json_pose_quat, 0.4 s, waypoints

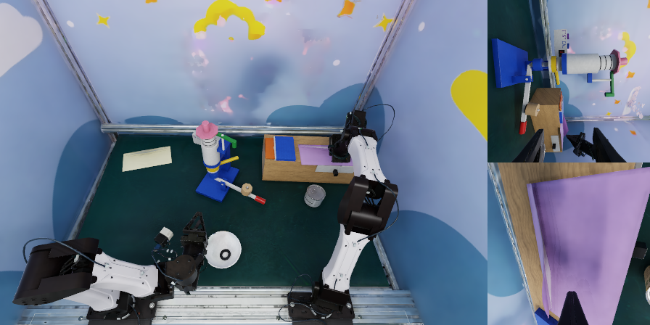R 499 -417 179, 52 -3 -86, -86 4 -52, 0. L 205 73 192, 100 -7 -1, 1 -2 100, 48. Camera -131 -47 880, 63 -2 -77, -1 -100 2
{"right": {"position": [0.499, -0.417, 0.179], "rotation": [0.184, -0.664, 0.698, -0.195], "gripper": 0.000}, "left": {"position": [0.205, 0.073, 0.192], "rotation": [0.512, 0.524, 0.479, 0.484], "gripper": 0.048}}

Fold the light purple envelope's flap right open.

{"right": {"position": [0.498, -0.417, 0.177], "rotation": [0.183, -0.665, 0.698, -0.193]}, "left": {"position": [0.205, 0.073, 0.191], "rotation": [0.511, 0.524, 0.479, 0.484], "gripper": 0.049}}
